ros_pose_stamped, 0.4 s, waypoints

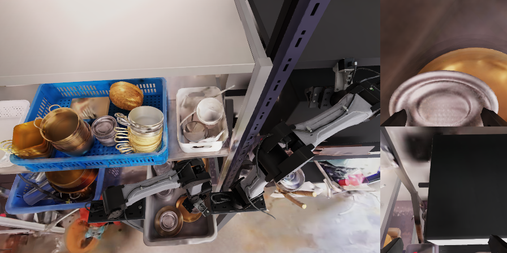R 270 -505 773, 84 -1 -54, -1 -100 1, 92. L 87 -82 47, -11 -10 -99, -64 77 -1, 81. Camera -175 -36 1307, 53 -3 -85, -7 -100 0
right_pose: {position: {x: 0.2704, y: -0.5046, z: 0.7733}, orientation: {x: 0.876, y: -0.003, z: 0.481, w: 0.006}}
right_gripper: {position: 0.0920}
left_pose: {position: {x: 0.0868, y: -0.0821, z: 0.0466}, orientation: {x: 0.337, y: -0.938, z: 0.029, w: 0.071}}
left_gripper: {position: 0.0814}

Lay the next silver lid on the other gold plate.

right_pose: {position: {x: 0.2705, y: -0.5043, z: 0.7735}, orientation: {x: 0.876, y: -0.003, z: 0.482, w: 0.005}}
left_pose: {position: {x: 0.0790, y: -0.0475, z: 0.0338}, orientation: {x: 0.340, y: -0.939, z: -0.012, w: 0.056}}
left_gripper: {position: 0.0920}
